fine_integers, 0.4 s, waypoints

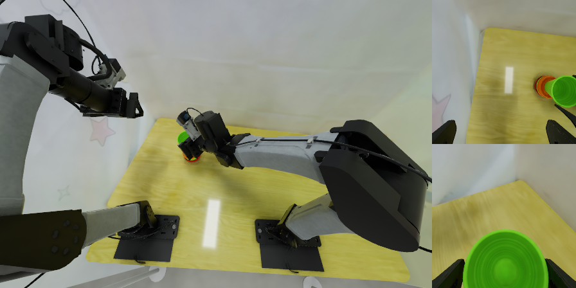R 281 117 132, 50 70 -52, 82 -58 0, 82. L 269 277 277, 47 -1 -88, -3 -100 0, 92. Camera -45 -15 575, 57 5 -82, 5 -100 -3
28106,11682,13172,-21302,-11083,-12075,8161,26916,27727,27676,30433,-426,7593,9220

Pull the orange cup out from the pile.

28102,11684,13173,-21300,-11086,-12074,7466,25992,26946,21659,29888,-2496,7748,9220
